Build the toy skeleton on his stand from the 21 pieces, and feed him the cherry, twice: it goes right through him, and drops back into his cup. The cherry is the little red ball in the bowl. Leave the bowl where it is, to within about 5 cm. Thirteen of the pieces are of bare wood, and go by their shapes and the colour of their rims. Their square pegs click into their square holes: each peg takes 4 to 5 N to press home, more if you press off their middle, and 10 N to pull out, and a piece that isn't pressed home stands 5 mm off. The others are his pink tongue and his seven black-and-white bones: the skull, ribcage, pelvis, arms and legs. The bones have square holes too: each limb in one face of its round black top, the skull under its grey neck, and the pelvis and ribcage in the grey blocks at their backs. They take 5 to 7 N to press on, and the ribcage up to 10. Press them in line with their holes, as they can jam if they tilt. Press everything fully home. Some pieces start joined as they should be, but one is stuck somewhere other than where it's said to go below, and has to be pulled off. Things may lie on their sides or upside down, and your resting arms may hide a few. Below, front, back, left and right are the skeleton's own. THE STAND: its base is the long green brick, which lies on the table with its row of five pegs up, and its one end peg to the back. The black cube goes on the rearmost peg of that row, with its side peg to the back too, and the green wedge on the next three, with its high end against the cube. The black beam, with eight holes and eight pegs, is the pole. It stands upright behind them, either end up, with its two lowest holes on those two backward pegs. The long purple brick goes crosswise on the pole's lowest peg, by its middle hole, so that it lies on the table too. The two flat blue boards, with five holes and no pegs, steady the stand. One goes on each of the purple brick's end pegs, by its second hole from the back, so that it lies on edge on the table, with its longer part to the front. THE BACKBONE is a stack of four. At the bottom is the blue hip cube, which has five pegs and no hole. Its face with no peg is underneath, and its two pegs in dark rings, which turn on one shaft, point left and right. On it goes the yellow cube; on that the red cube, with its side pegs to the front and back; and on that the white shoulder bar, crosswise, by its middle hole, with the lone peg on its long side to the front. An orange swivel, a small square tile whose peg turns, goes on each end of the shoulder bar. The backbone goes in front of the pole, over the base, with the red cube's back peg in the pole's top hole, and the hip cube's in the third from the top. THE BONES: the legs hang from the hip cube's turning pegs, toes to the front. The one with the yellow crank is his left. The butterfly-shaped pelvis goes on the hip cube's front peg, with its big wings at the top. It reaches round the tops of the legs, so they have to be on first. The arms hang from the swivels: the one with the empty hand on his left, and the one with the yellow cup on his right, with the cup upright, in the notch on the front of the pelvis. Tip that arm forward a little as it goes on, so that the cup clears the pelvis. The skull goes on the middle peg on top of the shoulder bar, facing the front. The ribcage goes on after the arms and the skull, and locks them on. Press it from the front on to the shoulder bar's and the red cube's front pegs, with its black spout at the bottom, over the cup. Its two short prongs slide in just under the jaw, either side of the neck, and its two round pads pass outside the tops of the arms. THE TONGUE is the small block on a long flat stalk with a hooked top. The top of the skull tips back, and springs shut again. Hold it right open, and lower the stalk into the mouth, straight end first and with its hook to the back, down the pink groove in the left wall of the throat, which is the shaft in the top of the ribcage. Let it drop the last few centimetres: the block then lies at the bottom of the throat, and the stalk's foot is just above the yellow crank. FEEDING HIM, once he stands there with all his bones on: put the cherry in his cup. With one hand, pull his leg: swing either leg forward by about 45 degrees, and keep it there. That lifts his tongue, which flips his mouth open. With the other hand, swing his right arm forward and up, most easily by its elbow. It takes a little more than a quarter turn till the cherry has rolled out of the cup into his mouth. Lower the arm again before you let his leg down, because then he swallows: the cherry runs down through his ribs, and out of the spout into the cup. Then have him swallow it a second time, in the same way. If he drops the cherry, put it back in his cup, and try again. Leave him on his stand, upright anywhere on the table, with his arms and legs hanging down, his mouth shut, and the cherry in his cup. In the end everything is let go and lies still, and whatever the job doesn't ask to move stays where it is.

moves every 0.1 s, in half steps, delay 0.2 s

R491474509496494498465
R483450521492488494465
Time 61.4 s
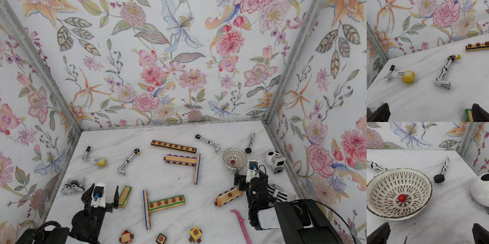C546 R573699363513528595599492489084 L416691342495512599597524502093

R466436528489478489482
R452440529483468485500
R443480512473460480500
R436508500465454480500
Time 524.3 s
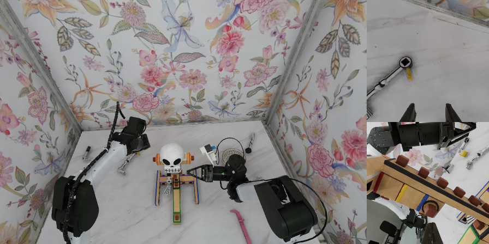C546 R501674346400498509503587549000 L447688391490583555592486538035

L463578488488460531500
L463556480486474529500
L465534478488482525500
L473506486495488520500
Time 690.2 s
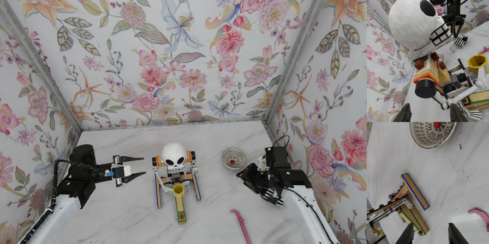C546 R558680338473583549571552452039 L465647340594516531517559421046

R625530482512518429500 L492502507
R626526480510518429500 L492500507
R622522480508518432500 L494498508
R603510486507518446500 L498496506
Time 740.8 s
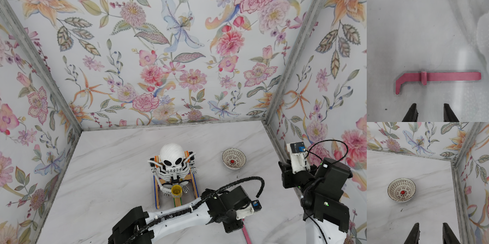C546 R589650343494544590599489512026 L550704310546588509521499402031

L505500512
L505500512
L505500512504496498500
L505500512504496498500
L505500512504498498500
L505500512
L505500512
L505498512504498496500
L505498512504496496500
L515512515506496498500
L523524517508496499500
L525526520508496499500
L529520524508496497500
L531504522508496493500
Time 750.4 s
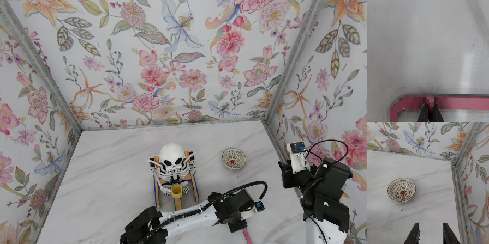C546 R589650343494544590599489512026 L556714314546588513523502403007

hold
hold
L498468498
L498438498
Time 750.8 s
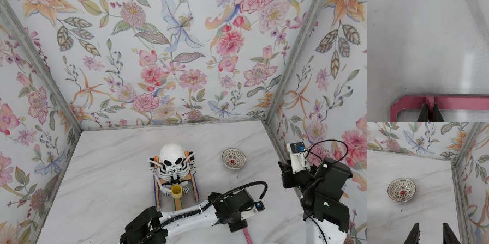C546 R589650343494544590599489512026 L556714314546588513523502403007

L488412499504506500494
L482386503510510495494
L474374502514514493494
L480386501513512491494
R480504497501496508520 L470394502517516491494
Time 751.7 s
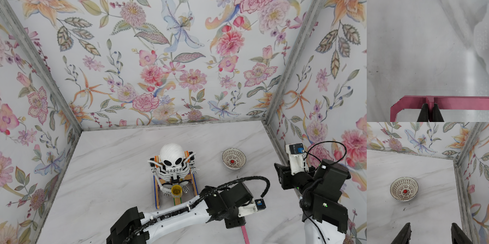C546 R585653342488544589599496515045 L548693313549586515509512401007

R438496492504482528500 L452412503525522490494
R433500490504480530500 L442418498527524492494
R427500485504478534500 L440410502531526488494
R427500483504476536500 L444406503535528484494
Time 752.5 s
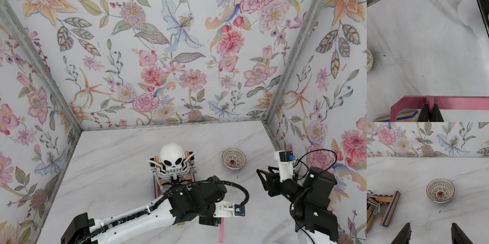C546 R569656339463537585593521531045 L530677311556580521488533406007

R434498474496476534500 L444442495535526486494
R430498470494474536500 L442444492539528486494
R439498474494476532500 L450454493533524488494
R436500468492474534500 L462456496529520488494
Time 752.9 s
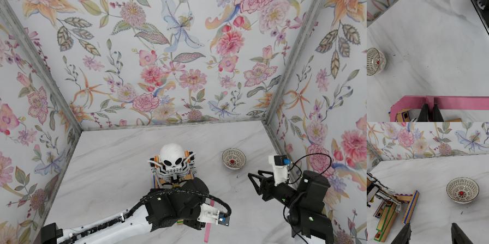C546 R558658334447532579583537541045 L516673308560576526476548416007

R432500462490470537500 L474460498527518488494
R423504451487466541500 L486470499519514489494
R421502445485464541500 L498472502513510491494
R423502443483462541500 L510468507509506489494
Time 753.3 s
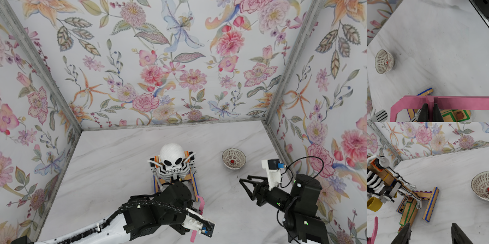C546 R549660330434527570572551548045 L510671307562573528470556423007

R428500441482460539500 L512470507507504488494
R433502442480460537500 L510472505505502488494
R441502446478464531500 L510474505503502490494
R455498455482470525500 L508474504503502490494
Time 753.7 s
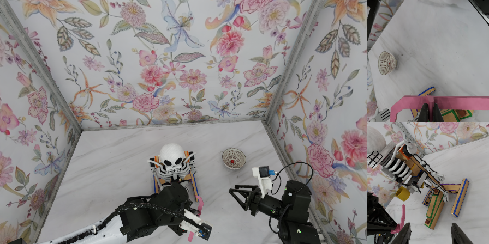C546 R538662321418519555552566554045 L510671308563572529469558425007

R462498462487474519500 L508474504503502490494
R468500468487478515500 L508474504503502490494
R470500470489480513500 L508474504503502490494
R476498474491484511500 L508474504503500490494
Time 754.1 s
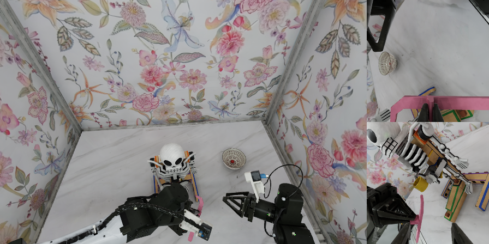C546 R532663316410514542537576554045 L510671308563572529468558425007

R479500479493486510500 L508474504503500490494
R483498483494488508500 L508474504503500490494
R481498487494488506500 L508474504503500490494
R481500489496490506500 L508474504503500490494
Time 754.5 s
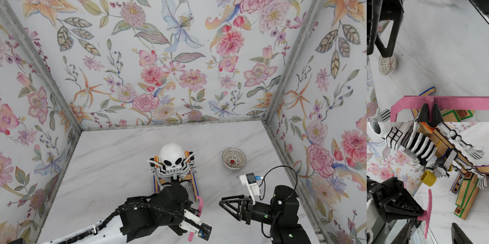C546 R529664313407512536531579553045 L510671308564572529468558425007

R481504491496490506500 L508474504503500490494
R488504495496494504500 L506478502500500492494
R494498500 L506482502500500494494
R496498502 L504488502
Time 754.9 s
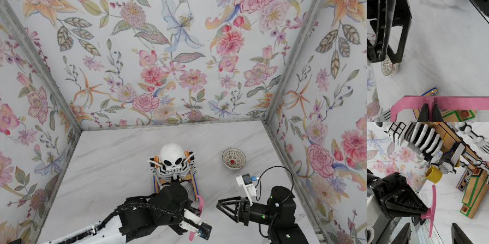C546 R526664311405510531526581553045 L511669308565570529470559426007

L504488502
L504488502
L504488500
L504488500
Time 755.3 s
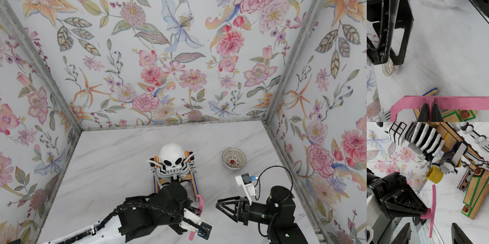C546 R526664311405510531526581553045 L511669308565570529470559425007

L504488502
L504488500
L504488500
L504488502
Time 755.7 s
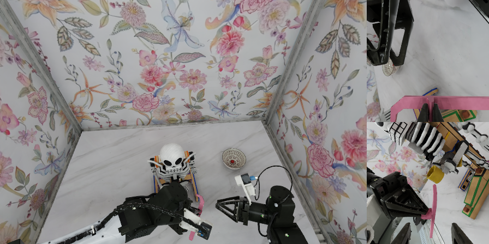C546 R525664311405510530525581553045 L511669308565570529470559425007

L504488502
L504488500
R490508501 L504488500
R478514503498500502500 L504488502
R465518508 L504488500
R463514516498504504500 L504488500
R475502520502508504500 L504488502
R479492523506510504500 L504488502
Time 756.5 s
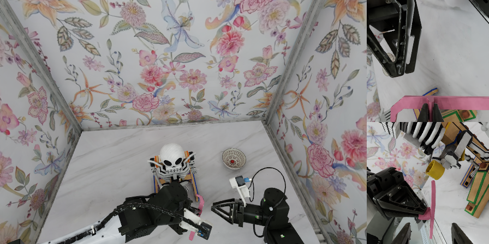C546 R520668310404511526523583551045 L511669308565570529470559425007

R481486523508510502500 L504488500
R477486519508508502500 L504488502
R481490519508508502500 L504488502
R487488517508506502500 L504488500
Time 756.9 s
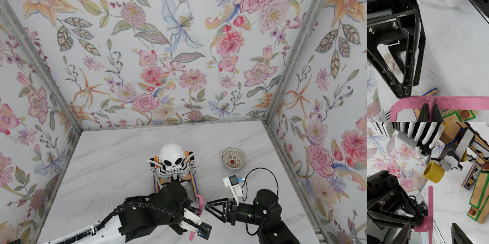C546 R516669312404511527523584550045 L511669308565570529470559425007

R489490515508506502500 L504488500
R487490513506504502500 L504488500
R485488511506504502500 L504488500
R487488511506504502500 L504488502
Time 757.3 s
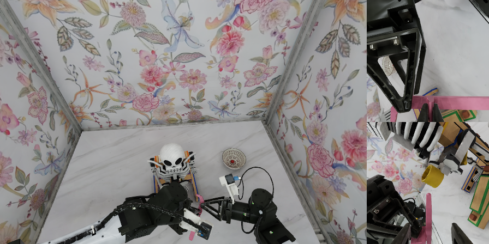C546 R513670313405511528524584549045 L511669308565570529470559425007

R493486510508504502500 L504488502
R498482508510504503500 L504488502
R500482506508504502500 L504490502
R500484504508502502500 L504490502
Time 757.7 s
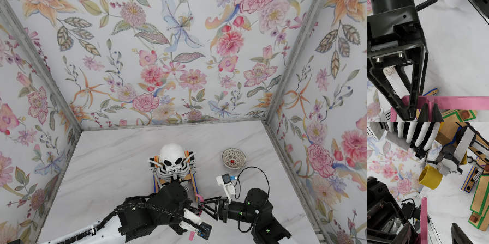C546 R511670314405511529525584549045 L511669308566570529470559425007

R502484504508502502500 L504488502
R502484504508502504500 L504490502
R502484504508502504500 L504490502
R502484504508500502500 L504490502
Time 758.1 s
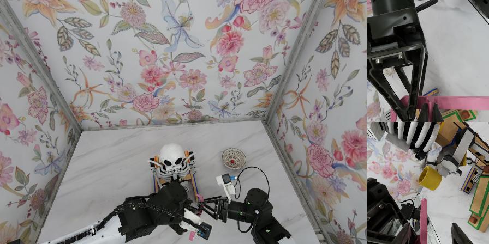C546 R511670314405511530525584549045 L511669308566570529470559426007

R502488502506500502500 L504490502
R502488502 L504490502
R502488502 L504490502
R502488502 L504490502
R502488502 L502490502
R502488502 L502492502
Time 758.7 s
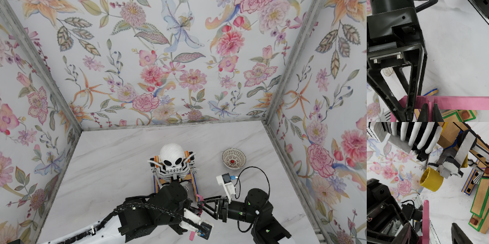C546 R511670314405511530525583549045 L511668308566569529470559425007

R502488502
R500490502
R500490502
R500490500
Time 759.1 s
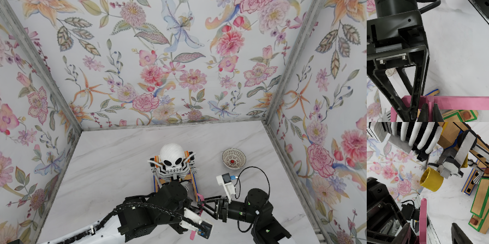C546 R511669314405510530525583550045 L511668308566569529471560425007

R500492500
R500494500
R500494500
R500494500
R500494500
R500494500
R500494500
R500494500
R500496500
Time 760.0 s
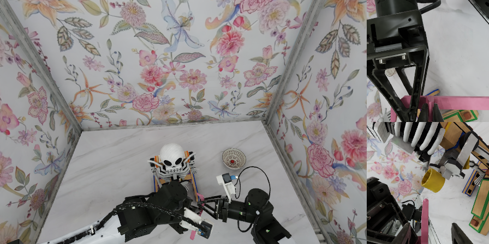C546 R511669314405509530524583551045 L512667308567569529471560425007

R500496502
R500496502
R500496502502500500460
R500496502502502500460
R500496502500502500477
R504504506498504498495
